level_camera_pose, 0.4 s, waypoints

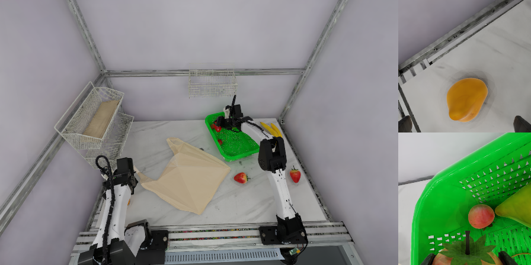R 128 760 748, -51 65 56, 83 54 14, 55. L -370 737 292, -56 81 16, 50 18 85, 91. Camera 860, 0 75 66, 100 0 0
R532690437449565556583554514055 L407684323444581516550518585091

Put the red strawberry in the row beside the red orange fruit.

R534680436447562558582554516050 L407684323444581516550518585092
